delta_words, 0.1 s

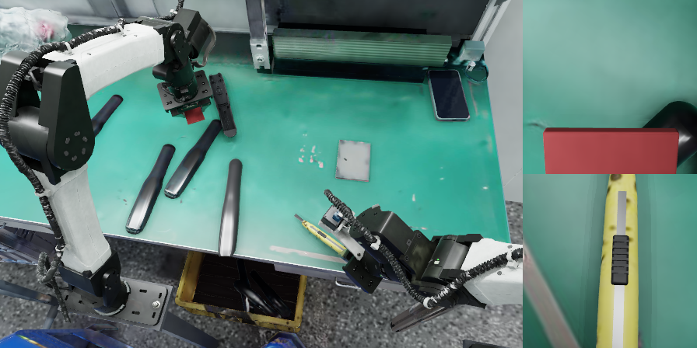R 98 684 222, -41 82 39, 65 -4 76, 14. L -215 628 547, -8 97 21, 94 1 34, 39. Camera 717, -8 86 51, 100 9 0

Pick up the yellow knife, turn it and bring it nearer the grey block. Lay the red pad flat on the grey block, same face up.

R right 7 up 32 near 4 tipnear 1 ccw 24 tipleft 5 close 14 L right 77 up 23 near 21 tipaway 2 cw 19 close 39
